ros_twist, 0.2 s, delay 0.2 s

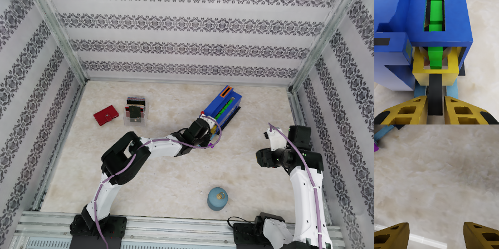R 247 -313 183, 48 13 -87, 27 -96 0, 46. L 409 -98 54, 65 -43 -63, -57 -82 -1, 12. Camera -121 -27 954, 53 2 -85, 5 -100 1

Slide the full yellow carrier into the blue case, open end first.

right_twist: {linear: {x: 0.000, y: 0.000, z: 0.000}, angular: {x: 0.00, y: 0.00, z: 0.00}}
right_gripper: {position: 0.046}
left_twist: {linear: {x: 0.013, y: -0.009, z: 0.000}, angular: {x: 0.00, y: 0.00, z: 0.00}}
left_gripper: {position: 0.000}
